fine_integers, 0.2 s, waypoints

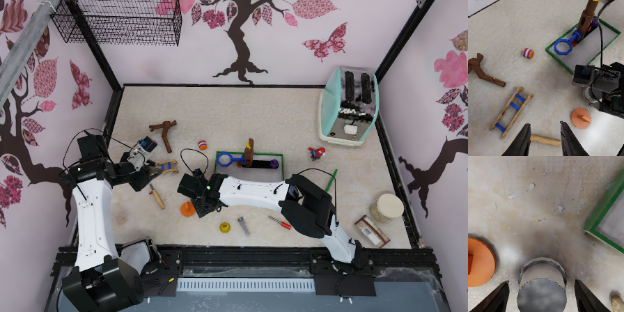R 191 123 25, 23 13 -97, 50 -87 0, 68. L 240 277 199, 50 -51 -70, -72 -70 0, 31. Camera -120 42 918, 49 0 -87, 0 -100 0
19087,12293,2549,-29462,-7867,-3892,6766,24021,27704,19865,24418,-10313,10217,3143

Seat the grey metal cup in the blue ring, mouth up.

19088,12295,2549,-29461,-7867,-3892,2816,24021,27704,19865,24418,-10311,10214,3148
